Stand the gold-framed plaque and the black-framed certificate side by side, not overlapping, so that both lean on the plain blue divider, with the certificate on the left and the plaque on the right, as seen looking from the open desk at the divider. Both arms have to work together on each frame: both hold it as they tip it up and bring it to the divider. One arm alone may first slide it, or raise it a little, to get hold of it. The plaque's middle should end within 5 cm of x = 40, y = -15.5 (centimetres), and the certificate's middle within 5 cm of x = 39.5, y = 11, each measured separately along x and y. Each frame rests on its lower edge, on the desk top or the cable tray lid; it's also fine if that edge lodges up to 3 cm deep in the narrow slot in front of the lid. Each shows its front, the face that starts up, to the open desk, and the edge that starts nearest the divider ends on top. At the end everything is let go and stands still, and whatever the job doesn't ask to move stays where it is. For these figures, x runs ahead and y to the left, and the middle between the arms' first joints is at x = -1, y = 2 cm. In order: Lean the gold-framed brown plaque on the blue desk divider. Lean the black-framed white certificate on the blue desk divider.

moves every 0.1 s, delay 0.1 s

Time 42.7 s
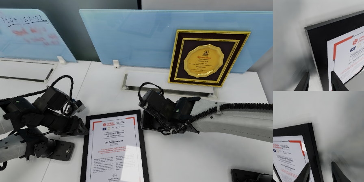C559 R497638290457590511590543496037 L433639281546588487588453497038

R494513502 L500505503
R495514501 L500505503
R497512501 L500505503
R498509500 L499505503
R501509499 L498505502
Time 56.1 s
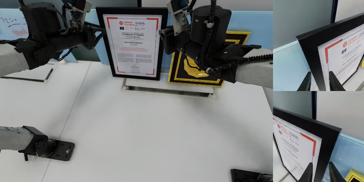C559 R516576359456524586588495546029 L459576366562530572575505434032

R462477491500480507500 L541465484503524491500
R461476485501480507500 L540465479505524491500
R461475482502480507500 L540464478506524491500
R461475482503480507500 L540464478507524491500
R461475482504480507500 L540464478507524491500
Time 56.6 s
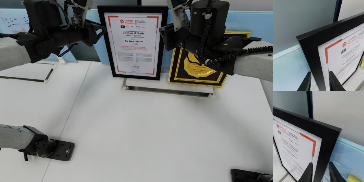C559 R516576361456528585588496547029 L459577369563533571574502433032

R461475482504480508500 L540464478507523491500
R461475482504480508500 L540464478507523491500
R460475482504480508500 L540464478507523491500
R461475482504480508500 L540464478507523491500
R473481487502486505500 L530469484507517492500
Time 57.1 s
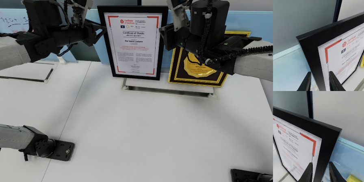C559 R516576361456528585588496547029 L459577369563533570574502433032

R484487492501491503500 L520473490506512494500
R495493496499495501500 L511477495505508496500
R506498500498500499500 L502481501504503497500
R511497494 L496480496504503497500
R515496488 L490479492504504497500
R512491473500499501514 L490477475504504497512
R507478459502500502514 L489475460504503497512
R501458448505500504522 L491469447506503497521
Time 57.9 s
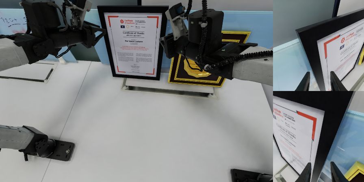C559 R518586357457538582587496548038 L457578365564534569573500432039

R493445441508501506515 L495466442507502497515
R495447441508503506522 L498470440505501498522
R500457444506506505514 L496476442503499498515
R509468466505508504507 L492483464502497499508
R515473485504509504500 L491488484501495499500
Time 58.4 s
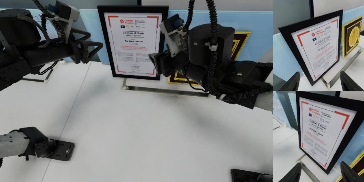C559 R508578332449535579583496555070 L458570340570530565568502426071

R520475500504509504500 L492492499501495499500
R520475502504508504500 L493493502501496499500
R519475502504507504500 L494490502502496498500
R518474501505506504500 L495487501503497498500
R515476501504505504500 L496487500503498498500
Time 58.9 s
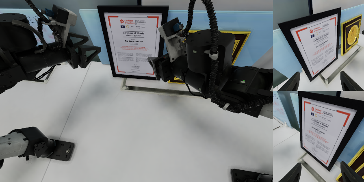C559 R510577331452534581585496552070 L457571339567532567570502429071

R511481501504504503500 L497487500503499498500
R506490502502502501500 L498488499503499498500
R502498502 L500490500
L500492500
L500493501
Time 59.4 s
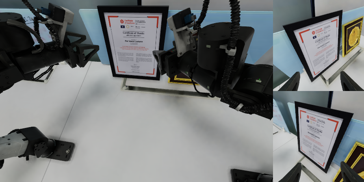C559 R513572331455530584588497548070 L456569339566530569571502430071

R498500500 L501494501
R498500500 L501494500
R498500500 L501494500
R498500500 L500496501
R498500500 L500497501
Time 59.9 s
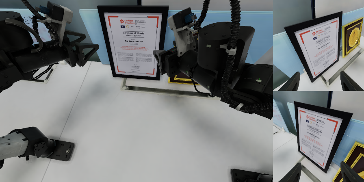C559 R513572331455530584588497548070 L456568339566529569572503430071

R498500500
R498500500
R498500500
R498500500
hold
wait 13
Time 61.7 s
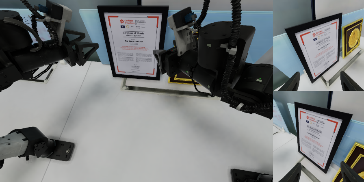C559 R513571331455530584588496548070 L456568340566529569572503430071

done
